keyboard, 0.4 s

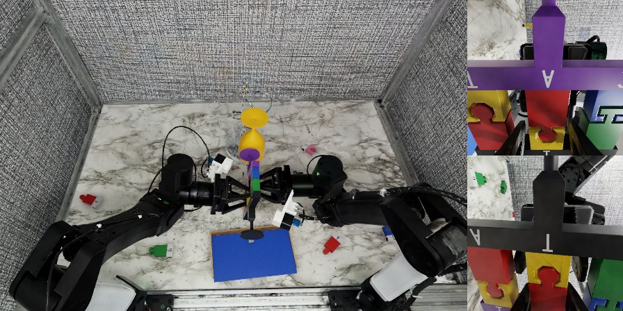R 50 649 349, -100 0 -2, 0 -100 1, 32. L 34 647 318, 99 16 0, 16 -99 1, 43. Camera 844, 0 82 57, 100 0 0

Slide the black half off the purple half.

R> x32 L> r1 w1 x5
